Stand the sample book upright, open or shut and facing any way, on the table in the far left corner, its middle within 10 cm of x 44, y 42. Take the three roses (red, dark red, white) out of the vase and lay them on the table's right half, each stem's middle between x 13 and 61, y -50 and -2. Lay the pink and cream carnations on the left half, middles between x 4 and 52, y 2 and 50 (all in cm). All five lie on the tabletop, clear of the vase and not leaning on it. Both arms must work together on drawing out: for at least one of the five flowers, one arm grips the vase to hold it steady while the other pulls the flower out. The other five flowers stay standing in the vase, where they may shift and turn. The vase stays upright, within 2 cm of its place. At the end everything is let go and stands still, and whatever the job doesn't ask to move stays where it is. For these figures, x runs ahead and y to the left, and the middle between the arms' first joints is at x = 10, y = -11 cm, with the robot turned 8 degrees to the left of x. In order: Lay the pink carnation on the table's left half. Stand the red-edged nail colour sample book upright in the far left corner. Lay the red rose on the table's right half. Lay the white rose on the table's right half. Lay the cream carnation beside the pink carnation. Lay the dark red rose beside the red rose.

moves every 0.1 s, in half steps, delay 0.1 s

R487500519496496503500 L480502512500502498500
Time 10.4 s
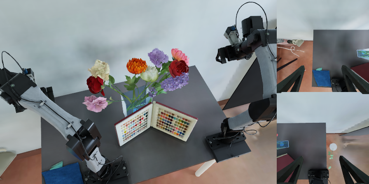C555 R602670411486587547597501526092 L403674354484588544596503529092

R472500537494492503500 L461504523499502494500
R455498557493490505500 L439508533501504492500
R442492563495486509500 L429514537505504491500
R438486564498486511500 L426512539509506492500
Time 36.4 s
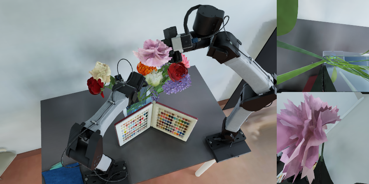C555 R507604351405498468478431569000 L484708378479586546592501540003

L501510508
L501510506
L501510504
L501510504
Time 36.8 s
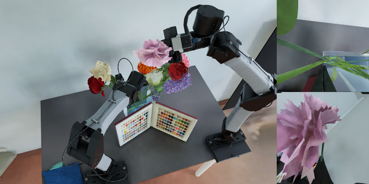C555 R507604351405498468478431569000 L484708378479586546592501540003

L501510504
L501510504
L501510504
L501510504
L501510504
L501510504
L501510504
L501510504
L501510504
L501510504494500499527
L501510504494500499527
L499504504498500498516
L497488505
L496486503
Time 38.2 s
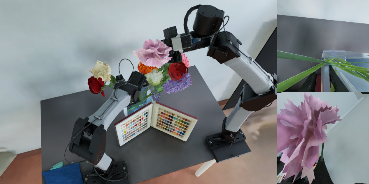C555 R507604351405498468478431569000 L484712378479588542591502540029

L498484502
L500486502
L500486502
L502478502
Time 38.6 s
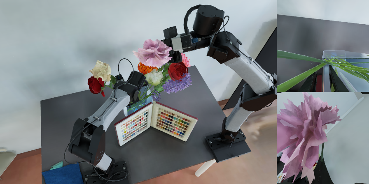C555 R507604351405498468478431569000 L484711378480588543591502540029

L504468499
L511448494500502500500
L519434493500504498500
L533428504501512496500
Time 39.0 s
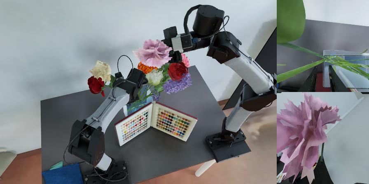C555 R507604351405498468478431569000 L484703378480588543592502540029

L547432512499522494500
L542446521496534499505
L535460526495542505505
L530472519494550509506
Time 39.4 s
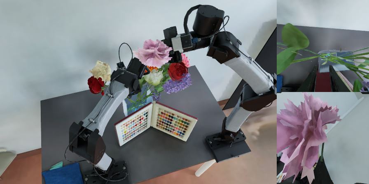C555 R507604351405498468478431569000 L489690381488587548596497529034

L526474512496552511500
L531480501496554511505
L537484491496554511500
L542490485495554509500
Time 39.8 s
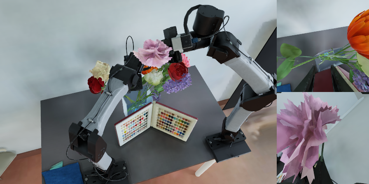C555 R507604351405498468478431569000 L493684382497586551600501504040

L545490480495556507500
L546494476493556507505
L548494471493558505505
L545496470490558504505
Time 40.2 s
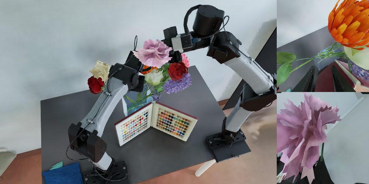C555 R507604351405498468478431569000 L497683380506587549598504480045

L543498468490558504500
L547496467492558499500
L549498465491558497500
L555498456493560495500
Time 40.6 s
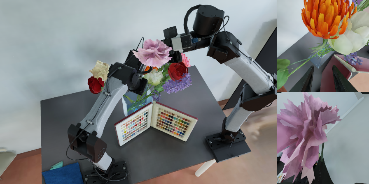C555 R507604351405498468478431569000 L501682376517589542589504456048

L558498451495560493500
L556500437495560493500
L545504431493554495500
L534510439493542497500
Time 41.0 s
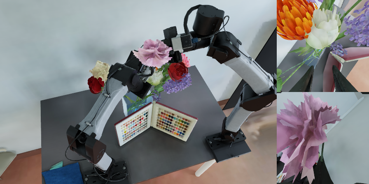C555 R507604351405498468478431569000 L507680370530588536575502434048

L521518446492534499500
L511524449490526502500
L507524450490522504500
L506520454492520503500
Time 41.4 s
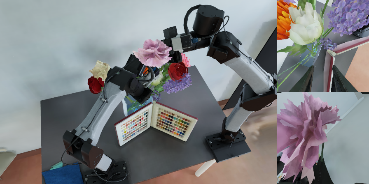C555 R507604351405498468478431569000 L508680364534589532565502424048

L505520460492518501500
L506520464492516501500
L506522464490516502500
L506522464490514504500
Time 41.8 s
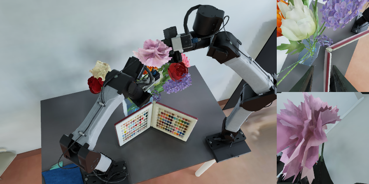C555 R507604351405498468478431569000 L508680361535589531562503421048

L506522466490514502500
L507520472490510502500
L508520478490508502500
L509520480490508502500
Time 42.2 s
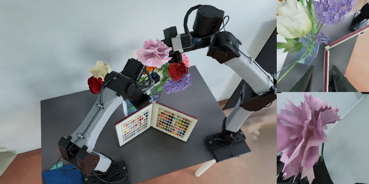C555 R507604351405498468478431569000 L507681359535589529560503420048

L509520482492506501500
L509520482492506501500
L508514486492504501500
L505506491
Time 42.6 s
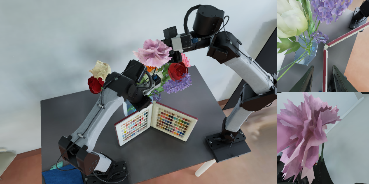C555 R507604351405498468478431569000 L508682357535590526558501418048

L504504497
L502504500
hold
hold
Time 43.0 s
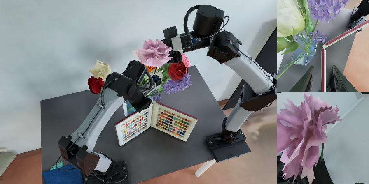C555 R507604351405498468478431569000 L508683356536590525557500418048

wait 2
L505514503
L507528505
L509546506
L509556506
L507552503
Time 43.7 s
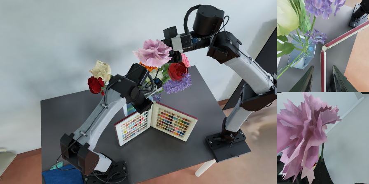C555 R507604351405498468478431569000 L510691358535591523556499417048

L504544501
L502530502504496497500
L500520502504496497500
L501506504504496497460
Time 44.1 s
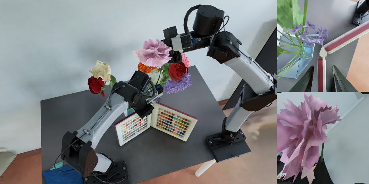C555 R507604351405498468478431569000 L511700357535591522556499417036

L499496504506496497460
L499490504506496497475
L502490502504496497486
L502490502504498497486
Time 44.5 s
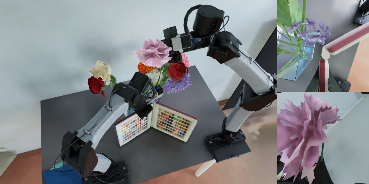C555 R507604351405498468478431569000 L511700358534591523556500417014

L500488502503496495486
L500484502
L500478500
L502464489
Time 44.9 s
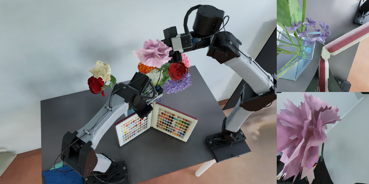C555 R507604351405498468478431569000 L511700358534591523557500418014

L504452479
L506444477503498495490
L511440484509500492490
L514444500513500492490
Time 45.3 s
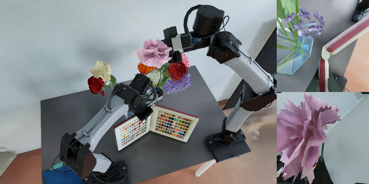C555 R507604351405498468478431569000 L510699353531593520557498418014

L511448506512500490490
L510450508512500488490
L510450508512500488490
L510450508512500488490
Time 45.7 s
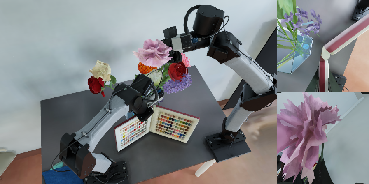C555 R507604351405498468478431569000 L510698352531593520557499418014

L510450508512500488490
L510456508510500488490
L507472505507500493490
L504490501
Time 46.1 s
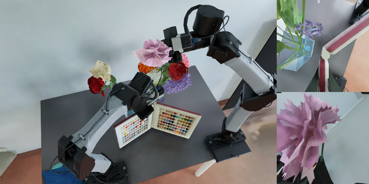C555 R507604351405498468478431569000 L511692353534590525557501418014

hold
hold
hold
hold
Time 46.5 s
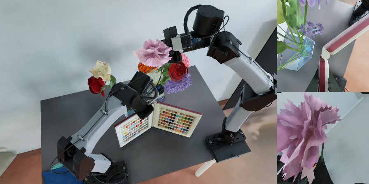C555 R507604351405498468478431569000 L511692353535590525557501418014

hold
hold
hold
hold
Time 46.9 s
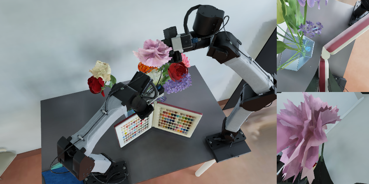C555 R507604351405498468478431569000 L512692353535590525557501418014

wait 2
L487498506498508500490
L473496511498516500490
L459492521498532502490
L451488531502544502490
